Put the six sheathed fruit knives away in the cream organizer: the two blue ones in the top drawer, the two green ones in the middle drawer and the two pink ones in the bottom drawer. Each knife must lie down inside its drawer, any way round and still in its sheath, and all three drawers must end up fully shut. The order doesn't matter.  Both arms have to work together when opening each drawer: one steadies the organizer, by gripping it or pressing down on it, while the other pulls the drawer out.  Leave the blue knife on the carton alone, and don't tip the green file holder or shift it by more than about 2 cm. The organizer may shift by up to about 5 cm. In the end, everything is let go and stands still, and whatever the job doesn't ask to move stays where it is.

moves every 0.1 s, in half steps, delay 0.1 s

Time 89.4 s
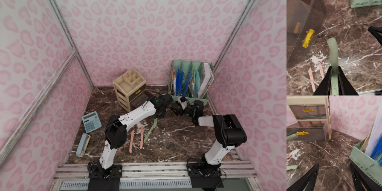C550 R558692388429527564567502574075 L521682364506593536597503474017

L433408593522506516490
L436450590519506522490
L441486583514504526490
L451506573512504526490
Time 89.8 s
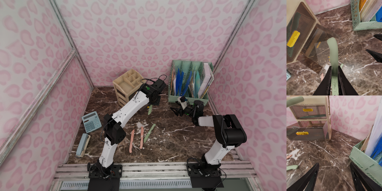C550 R558692388429527564567502574075 L512666380505588548597508475017

L469502552511504520490
L474496547514504515490
L479492544515504511490
L480494548516502509490
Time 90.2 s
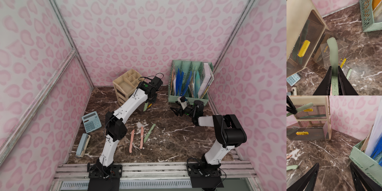C550 R558692388429527564567502574075 L506668388497586550595519474017

L482498547514500509490
L487504542512500508490
L491506535510500508490
L495502532512500506490
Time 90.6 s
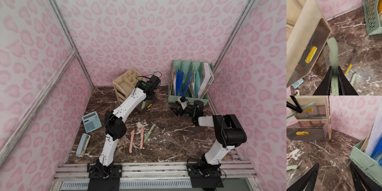C550 R558692388429527564567502574075 L503669393494585553594522475017

L495498532512500506490
L493498532512500506490
L490502531510500506490
L494500526509500504490
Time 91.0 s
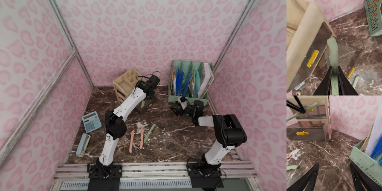C550 R558692388429527564567502574075 L502669395492583555594525476017

L499500521509500502490
L502500516509500502490
L503500514507500503490
L501498512507500503490
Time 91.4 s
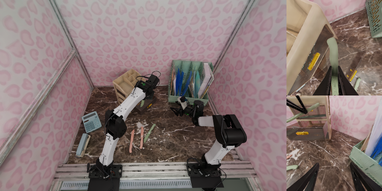C550 R558692388429527564567502574075 L501670396492583556594525476017

L501496512507500503490
L502498510
L501500506
hold
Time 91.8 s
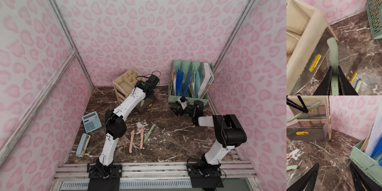C550 R558692388429527564567502574075 L501669398492581558594526477017

L502504500
L502504498
L502504498
hold
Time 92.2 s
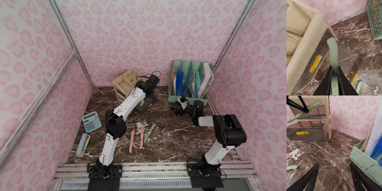C550 R558692388429527564567502574075 L501669398491581559594527477017

hold
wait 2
L500526500492502494509
L500552498489506486500
L500574498482510484500
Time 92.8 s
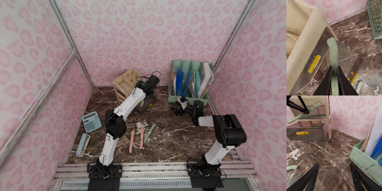C550 R558692388429527564567502574075 L501674398491583556593526476017

L498564502483510481500
L507526511491510479500
L513506511498510480500
L512510508495510489500
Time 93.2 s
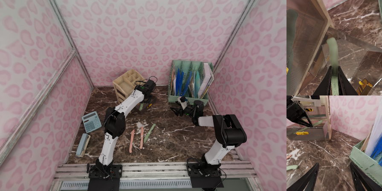C550 R558692388429527564567502574075 L499686398497588547594519471017

L507516505493510497500
L504516507492510502500
L500518508493508504500
L497512507493506504500
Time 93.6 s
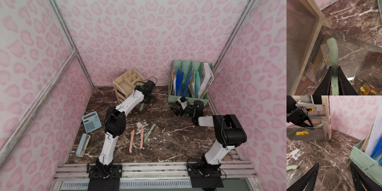C550 R558692388429527564567502574075 L500691399497589545592520466017

L497504503493506504500
L497500505494506501500
L495504503493504504500
L494504501493504504500
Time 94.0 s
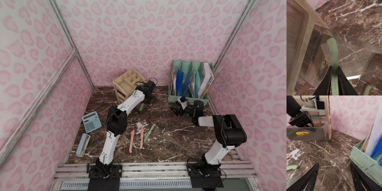C550 R558692388429527564567502574075 L500692399496590543591521464017

L494502499494502501500
L493498497
L493496497
L493496497
